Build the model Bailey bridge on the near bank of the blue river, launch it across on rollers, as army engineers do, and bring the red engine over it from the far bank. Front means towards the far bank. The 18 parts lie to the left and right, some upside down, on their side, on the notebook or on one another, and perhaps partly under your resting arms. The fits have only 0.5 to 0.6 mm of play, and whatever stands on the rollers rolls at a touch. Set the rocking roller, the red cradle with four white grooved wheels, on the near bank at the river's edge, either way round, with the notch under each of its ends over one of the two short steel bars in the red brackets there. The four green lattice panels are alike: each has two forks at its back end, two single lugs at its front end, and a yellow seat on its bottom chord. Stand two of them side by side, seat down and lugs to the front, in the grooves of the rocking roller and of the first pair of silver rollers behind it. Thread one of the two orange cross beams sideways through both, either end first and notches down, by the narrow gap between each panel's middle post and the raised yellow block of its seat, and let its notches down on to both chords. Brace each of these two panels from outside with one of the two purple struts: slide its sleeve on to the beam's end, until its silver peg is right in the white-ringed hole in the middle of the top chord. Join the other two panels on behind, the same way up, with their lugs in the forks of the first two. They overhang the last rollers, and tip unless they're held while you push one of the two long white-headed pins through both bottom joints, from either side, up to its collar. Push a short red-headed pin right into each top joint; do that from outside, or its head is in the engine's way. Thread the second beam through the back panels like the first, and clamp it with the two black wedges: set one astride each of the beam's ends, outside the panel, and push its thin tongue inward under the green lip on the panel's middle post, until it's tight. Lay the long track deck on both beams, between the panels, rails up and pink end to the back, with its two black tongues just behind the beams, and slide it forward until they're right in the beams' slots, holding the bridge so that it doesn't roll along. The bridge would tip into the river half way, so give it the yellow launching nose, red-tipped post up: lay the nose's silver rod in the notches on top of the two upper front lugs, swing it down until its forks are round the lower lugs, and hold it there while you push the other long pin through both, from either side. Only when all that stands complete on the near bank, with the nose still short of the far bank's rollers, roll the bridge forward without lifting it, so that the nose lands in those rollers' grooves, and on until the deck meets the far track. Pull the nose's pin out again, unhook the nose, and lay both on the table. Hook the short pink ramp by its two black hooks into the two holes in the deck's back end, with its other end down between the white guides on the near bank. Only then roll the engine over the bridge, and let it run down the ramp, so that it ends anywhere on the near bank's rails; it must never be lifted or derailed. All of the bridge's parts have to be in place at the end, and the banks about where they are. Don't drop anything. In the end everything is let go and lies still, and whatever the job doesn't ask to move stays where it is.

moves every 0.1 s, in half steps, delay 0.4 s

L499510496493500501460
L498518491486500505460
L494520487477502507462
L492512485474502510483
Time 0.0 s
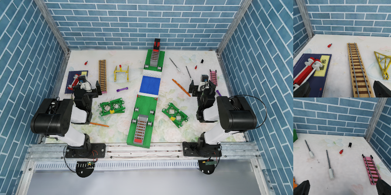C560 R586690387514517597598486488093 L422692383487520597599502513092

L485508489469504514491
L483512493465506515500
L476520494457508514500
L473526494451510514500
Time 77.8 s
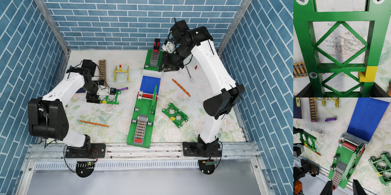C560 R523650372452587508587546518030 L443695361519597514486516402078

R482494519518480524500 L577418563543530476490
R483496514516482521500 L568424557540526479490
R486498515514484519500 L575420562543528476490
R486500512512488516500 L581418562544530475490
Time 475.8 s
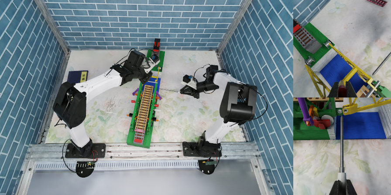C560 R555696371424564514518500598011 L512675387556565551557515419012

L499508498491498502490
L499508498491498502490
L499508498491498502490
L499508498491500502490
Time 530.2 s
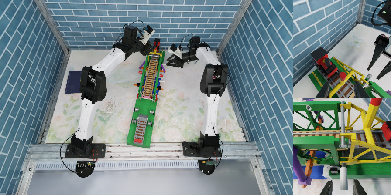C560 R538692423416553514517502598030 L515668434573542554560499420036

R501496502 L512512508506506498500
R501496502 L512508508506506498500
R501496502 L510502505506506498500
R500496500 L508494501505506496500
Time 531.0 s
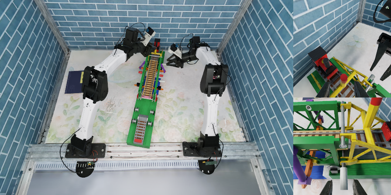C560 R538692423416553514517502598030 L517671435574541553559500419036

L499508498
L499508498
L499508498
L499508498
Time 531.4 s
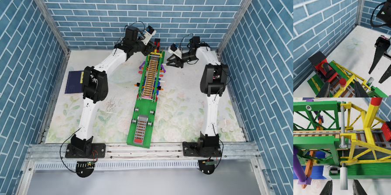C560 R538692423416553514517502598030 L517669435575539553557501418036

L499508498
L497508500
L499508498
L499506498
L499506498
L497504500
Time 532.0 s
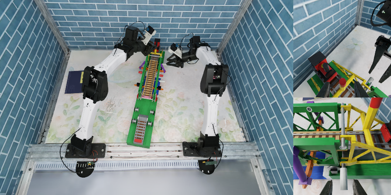C560 R538691423416553514517501598030 L517669435575539553557501418036

R494514505500498500500 L497504500
R489522509503498500500 L497504500
R489524509 L500504500
R487532509 L498504501
R486538505
R484542503
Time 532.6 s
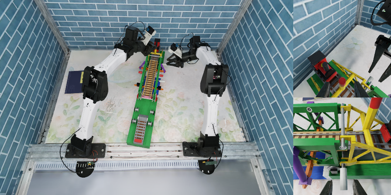C560 R538691423416552514517501598030 L517669435575539553557501418036

R486544502
R486548499494496500500
R485550498493496501500
R486546496492496499500
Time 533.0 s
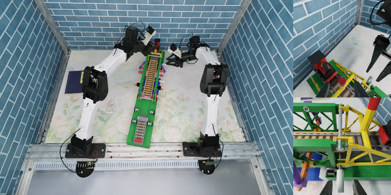C560 R537691424416552516517498598030 L517669435575539553557501418036

R487548498492498499500
R489548496492498499500
R492548497492498499500
R493546498492498499500
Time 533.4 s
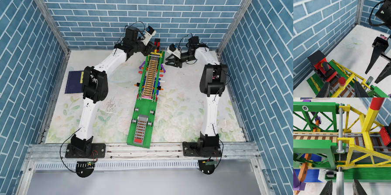C560 R536692424416552516517497599030 L517669435575540553557501418036

R493542498492498499500
R493540498492498499500
R496528498
R497510500
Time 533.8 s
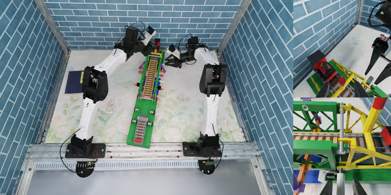C560 R535693424416551516516497599030 L517670435575540553557500418036

R501496502
R501492502
R501492502
R501492502
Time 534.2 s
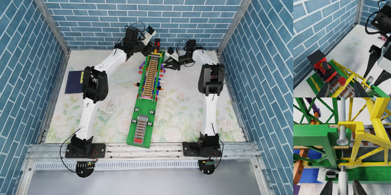C560 R534699423416552513516501599030 L517670435575540553557500418036

R500492503
R501492502
R501494502
R501496502
R501496502
hold
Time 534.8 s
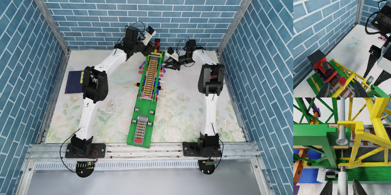C560 R534699424416552513516501599030 L517670435575540553557500418036

hold
hold
R502500499500500500470
R502500499500500500470
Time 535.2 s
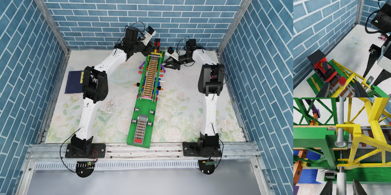C560 R534698424416552513516500599030 L517670435575540553557500418036

R500498500500500500488
R500500500500500500489
R500500500500500500489
hold
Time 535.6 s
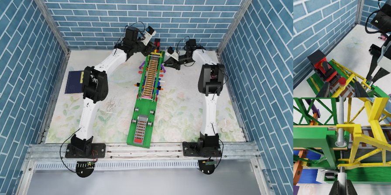C560 R534698424416552513516500599012 L517670435575540553557500418036

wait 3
R504498499
R509500498
R511498498
R512498495
R513498494
R519498491
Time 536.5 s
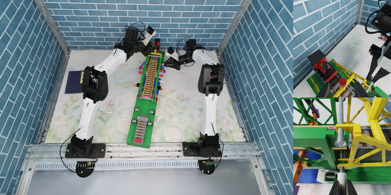C560 R534698424416552513515500599012 L517670435575540553557500418036

R525498492
R529498491
R530498489
R530498489
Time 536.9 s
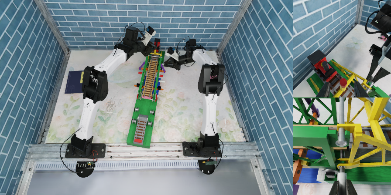C560 R534698424416552513514499599012 L517670435575540553557500418036

R533498487
R538498486
R544498483
R546498483
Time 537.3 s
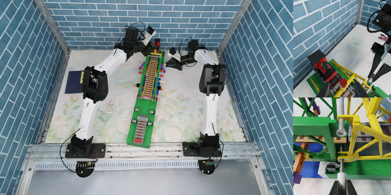C560 R538698423415552513514499599012 L517670435575540553557500418036

R548498482
R548498482494502500490
R546496483
R544496483
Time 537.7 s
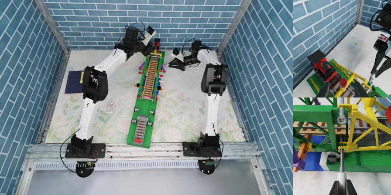C560 R543698422415552513515499599012 L517670435575540553557500418036

R544496483
R542498484
R542500484
R538502486495498504490
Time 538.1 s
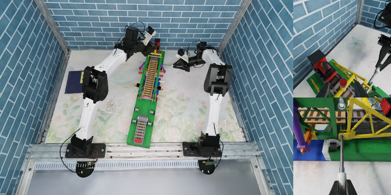C560 R550698421416552514516499599012 L517670435575540553557500418036

R528502486494498505490
R522502486494500505490
R518504487494500505490
R516506488494500505490
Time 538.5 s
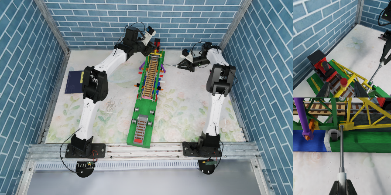C560 R557697420417554514516498599012 L517670435575540553557500418036

R518506490494500505490
R513506491492500507490
R513510491492500507490
R513510491492500507490
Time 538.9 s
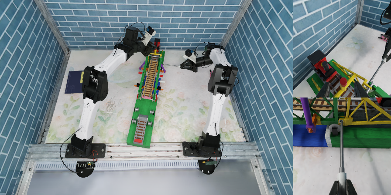C560 R561697419417554514515497599012 L517670435575540553557500418036

R508510491492502507490
R505508490492502507490
R501508492492502507490
R499508490492500507490
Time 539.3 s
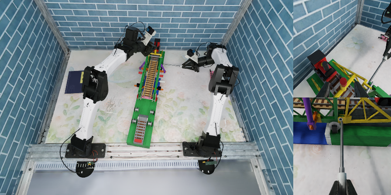C560 R563696419417554515515496599012 L517670435575540553557500418036

R499508490492500507490
R499508490492502507490
R499508493492502507490
R499508493492502507490
R499504496495500504490
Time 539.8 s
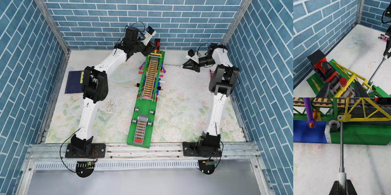C560 R564697419417554515515496599012 L517670435575540553557500418036

R497502497
hold
hold
R500496503
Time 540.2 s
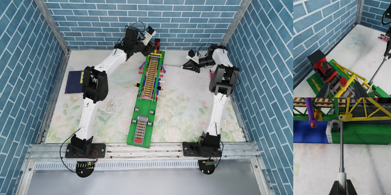C560 R564697418416553514515498599012 L517670435575540553557500418036

R500494503
R500494503
R500496503
hold
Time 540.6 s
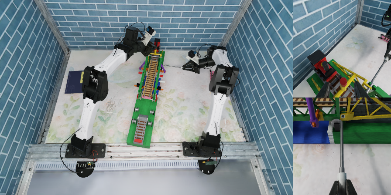C560 R564698418416552513516501599012 L517670435575540553557500418036

hold
hold
hold
hold
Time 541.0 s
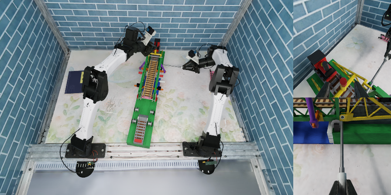C560 R564698418416552513516500599012 L517670435575540553557500418036

L506512500
L510520505497498500500
L512528505
L512526505
L515518505
L517510504
L518506505
L517502507
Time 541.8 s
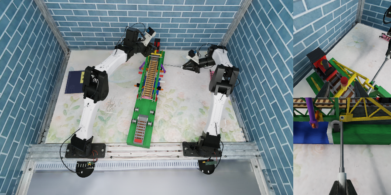C560 R564697418416552513515500599012 L517673435574541553558500418036

L517502507
L517500507503500497500
L514494507
L512488505
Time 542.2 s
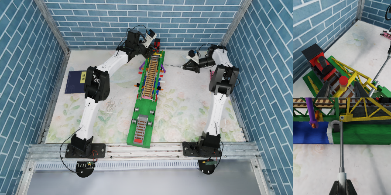C560 R564697418416552513515500599012 L519677436574542552558499418036

L511486504
L511484504
L510486502
L506492500
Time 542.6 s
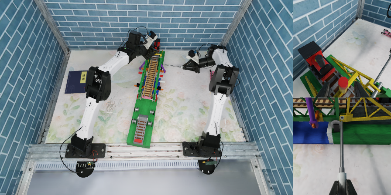C560 R564697418416552513515500599012 L519679436574543552558499418036

hold
hold
hold
hold
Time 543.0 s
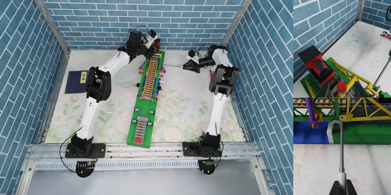C560 R564697418416552513515500599012 L521677437575541552558499418036

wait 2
L498502501498500501464
L498502501498500501464
L498502501498500501485
L499504498498500501489
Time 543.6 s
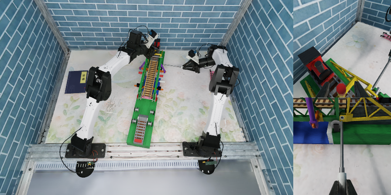C560 R564697418416552513515500599012 L521677437575541553558499418036

L499504498498500501489
L499504498498500501489
hold
hold
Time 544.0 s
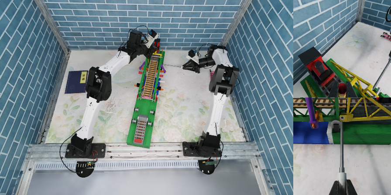C560 R564697418416552513515500599012 L521677437575541553558499419012

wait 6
L499502498
L497502497
L497498497
L497492497
L497488497
L497482497
L500472500503500500490
L503462503509500498490
L502456506514500495490
L504450507520500493490
L505446509527500492490
